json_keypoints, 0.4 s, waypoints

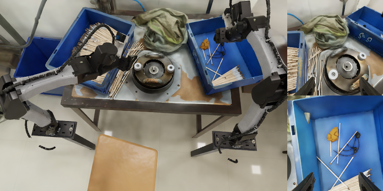R 450 -345 198, 43 8 -90, 17 -98 0, 69. L 304 89 238, 69 -52 -50, -52 -84 16, 70. Camera -173 1 992, 36 1 -93, 7 -100 1
{"right": {"points": [398.5, -354.7, 305.6, 442.6, -301.4, 197.9, 458.1, -389.1, 197.7]}, "left": {"points": [221.2, 152.2, 297.5, 280.6, 51.5, 244.9, 327.6, 127.3, 230.5]}}

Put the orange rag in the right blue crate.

{"right": {"points": [401.4, -354.8, 299.8, 445.0, -301.9, 191.7, 460.2, -389.7, 191.6]}, "left": {"points": [221.2, 151.6, 296.8, 280.7, 51.3, 243.6, 327.6, 127.4, 229.6]}}
